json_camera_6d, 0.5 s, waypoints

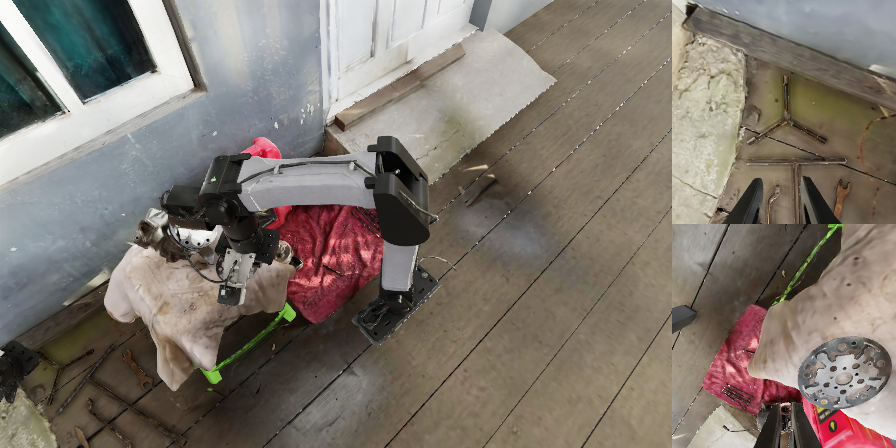R -157 76 717, 0 52 86, -98 -17 10, 10. L -688 313 791, -42 27 87, 47 -75 46, 29. Camera 1014, -1 -52 -85
{"right": {"position": [-0.157, 0.076, 0.717], "rotation": [-0.196, 0.838, -0.509, -0.981, -0.169, 0.098], "gripper": 0.010}, "left": {"position": [-0.688, 0.313, 0.791], "rotation": [-0.774, -0.605, -0.188, 0.474, -0.750, 0.461], "gripper": 0.029}}

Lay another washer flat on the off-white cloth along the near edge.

{"right": {"position": [-0.209, 0.124, 0.686], "rotation": [-0.122, 0.858, -0.499, -0.992, -0.092, 0.083], "gripper": 0.004}, "left": {"position": [-0.688, 0.313, 0.791], "rotation": [-0.775, -0.604, -0.188, 0.473, -0.751, 0.461], "gripper": 0.030}}
